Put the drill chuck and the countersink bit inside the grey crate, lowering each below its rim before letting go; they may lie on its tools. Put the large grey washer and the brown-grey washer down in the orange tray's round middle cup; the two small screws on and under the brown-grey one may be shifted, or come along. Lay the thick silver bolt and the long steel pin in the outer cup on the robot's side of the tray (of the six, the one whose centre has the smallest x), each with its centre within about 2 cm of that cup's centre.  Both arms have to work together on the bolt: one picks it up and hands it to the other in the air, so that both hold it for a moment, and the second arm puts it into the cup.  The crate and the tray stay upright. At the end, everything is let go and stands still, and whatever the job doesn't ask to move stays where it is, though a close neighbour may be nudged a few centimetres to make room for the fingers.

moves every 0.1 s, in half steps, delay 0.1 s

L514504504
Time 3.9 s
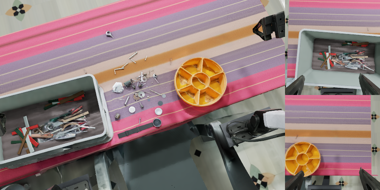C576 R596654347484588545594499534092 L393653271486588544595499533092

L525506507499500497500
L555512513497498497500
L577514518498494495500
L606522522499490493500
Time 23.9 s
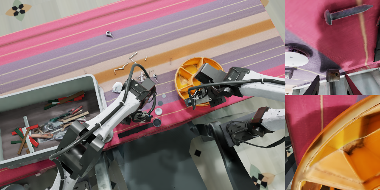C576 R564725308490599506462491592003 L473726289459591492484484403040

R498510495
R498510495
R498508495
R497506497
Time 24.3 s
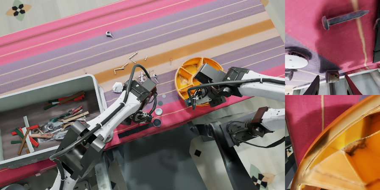C576 R564726307491600505462492592003 L474726288459591492484484403040

R497502497
R496500498
hold
hold
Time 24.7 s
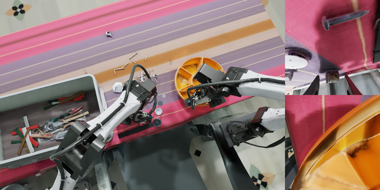C576 R564726307492600503463494593003 L474726288459591492484484403040

hold
hold
R497498501502500501514 L500502500
R497498501502500501507 L500506500
L498506499500500500460
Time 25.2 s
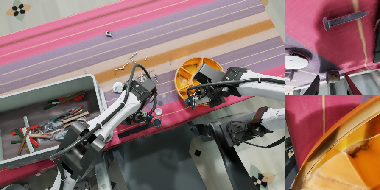C576 R564726307492600503463494593009 L474726288459591492484484403040

L498506499500500500460
L497504497499500502479
L497504497499500502479
L497504497499500502479
L497504497
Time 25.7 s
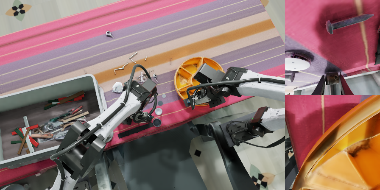C576 R564726307491600503463494593009 L474726289459591493483485403023

L497502497
L497502497
L497504497
L497502497
L497502497
L504482500
L513460501
R499478502 L528422510508500492490
R499458502 L549388523521500481490
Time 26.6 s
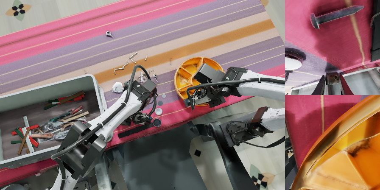C576 R564726307492600503463494593009 L473725287456589490483481403023

R494430504 L556350527535496469490
R488410508 L558316527546494459490
R483404508502500505500 L552290527553482444490
R482406507502500505500 L541282520548474434490
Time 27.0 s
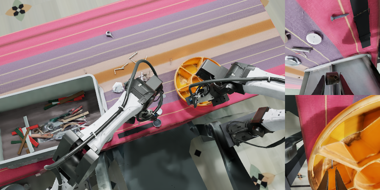C576 R565716307493600503463495593009 L480709290465594502482495402023

R450426509501502503505 L499302508538468432490
R421444507501502503505 L462324501530466432490
R385478509499504497510 L405374498516466448490
R369506506495508491508 L372420492503472464490
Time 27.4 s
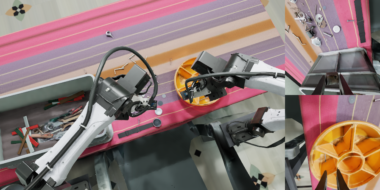C576 R555704309490599504463492592016 L477682292493598518498518402023

R358520506494510489511 L360458487496480474490
R355522507496512489508 L358472486494486478490
R354520509495512491511 L359472484498490480490
R353522508497512492508 L360468485500494480490
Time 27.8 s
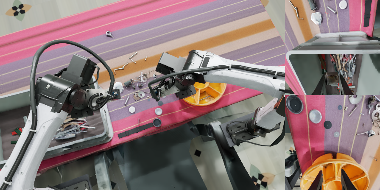C576 R530706310495600502464497593030 L451679292499599512519512402023

R363532508497510492510 L372488484500496480490
R376544505497508492507 L381508483500496480490
R407560503496506494500 L416542483498500484490
R431572503498504495500 L444560493504504486490
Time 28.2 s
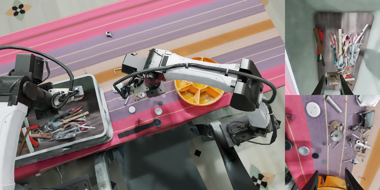C576 R507711312498600500468499595042 L427684290505600506530504405023

R461564498498504495500 L476576494503508488490
R477550497 L491584496501506487490
R489530495 L496588498500504489490
R488516497 L498594499498502490490
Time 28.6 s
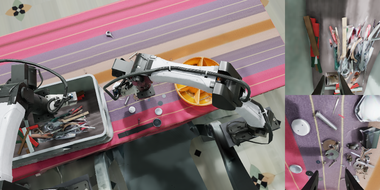C576 R501720312501600499470501595042 L421701289508600504529501404022

R491512496 L499578497498500490490
R493514495 L500558500498500490490
R495516496 L500526504501500492490
R495516496 L500508509503500493490
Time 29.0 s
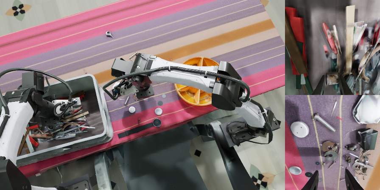C576 R500720312500600500470500596042 L420716288510599499529496404022

R497514497 L502494510507500494490
R499508497 L502490510507500494490
L502490510507500494514
L502490510507500494511
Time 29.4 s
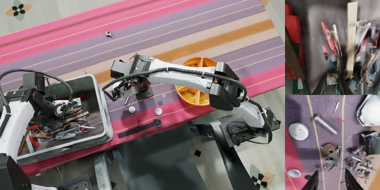C576 R500722312501600499470501595042 L420718288511599499529496404023

L502490510507500494509
L506492501502500494500
L506492501502500494500
L506492501502500494500
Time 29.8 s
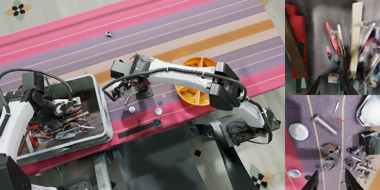C576 R500722312501600499470501595042 L419717289511599501529498404033

L506472502504500495500
L506454502506500496500
L502418505510500498500
L500386511513500499500
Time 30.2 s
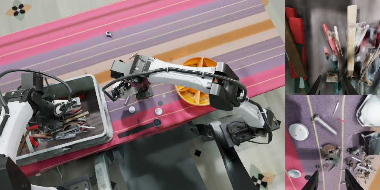C576 R500722312501600499470501595042 L420716287513599498529495404033

L494362530523500503500
L492354534528500506500
L492358529526498505500
L492360523524498504500
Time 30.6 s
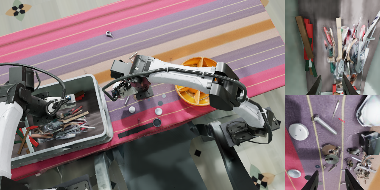C576 R500722312501600499470501595042 L421699287515599501529497404033

L492376523522498505500
L492392518522500505500
L494422515517500505500
L493444512515500505500
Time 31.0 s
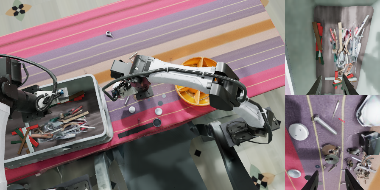C576 R500722312501600499470501595042 L421683289514599506529502404033

L493460510514498504500
L494466508512498503500
L494468508511498505500
L494468508511498505500
L492468508511498505500
L493468506511498505500
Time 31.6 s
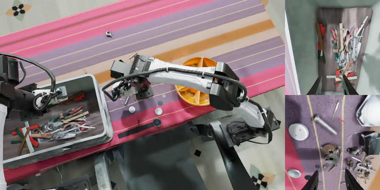C576 R500722312501600499470501595042 L421681289514599508529504404033

L494476504509498504500
L495482502506498502500
L496492500
L496498500
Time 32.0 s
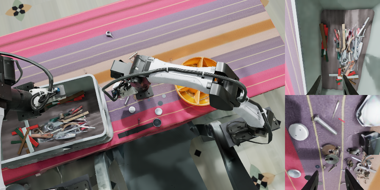C576 R500722312501600499470501595042 L421677290513598512529508405033

hold
hold
R501506498
R502512496
R506522496
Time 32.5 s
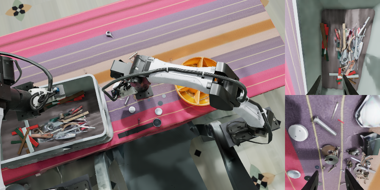C576 R499722312500600500470500595042 L420677290513598513529508405033

R511530494
R517532492499498493500
R514532493498498495500
R514532493499498493500
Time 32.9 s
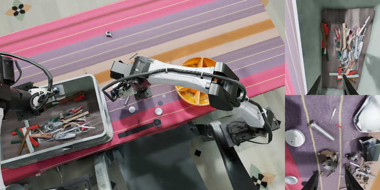C576 R498724312497600500470499595042 L420677290513598513529508405033

R514530493499500493500
R514524493499500493500
R516518494499500493500
R515516496499500493500
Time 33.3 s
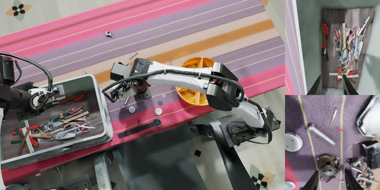C576 R498726312498600500470499595042 L420677290513598512529508405033

R517516496499500493500
R515514496499500493500
R515512496498500495500
R514510497
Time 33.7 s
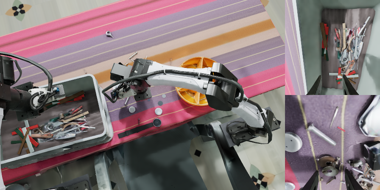C576 R498727311499600500470499595042 L420677290513598512529508405033

R510506498
R504502500
R504502500
R504504500499500497495
R504506500499500497495
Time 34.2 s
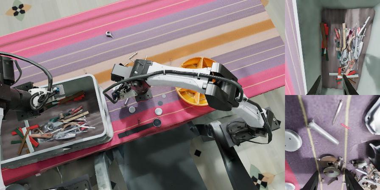C576 R499728311500600500470500595041 L420677290513598512529508405033

R503504499500500500494
R503504499498500499494
R505506498499500497494
R504504495498500499494
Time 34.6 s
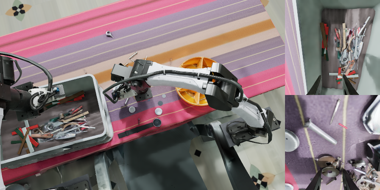C576 R499728312500600501470499595032 L420677290513598512529508405033

R504504495496500498494
R504504495496500498494
R504504495496500498494
R504504495496500498495
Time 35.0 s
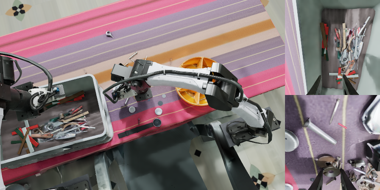C576 R499728312500600501470499595028 L420677290513598512529508405033

R499482497498500504495
R494458498500500511507
R503414499502500512500
R511368500503500514500
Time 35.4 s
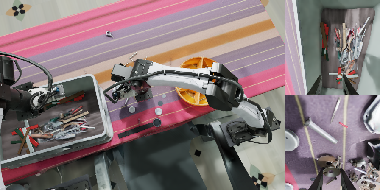C576 R500728312500600501469499595028 L420677290513598512529508405033

R549352513504498515500
R577350529505496519500
R618382538503494514500
R641420546502494510500
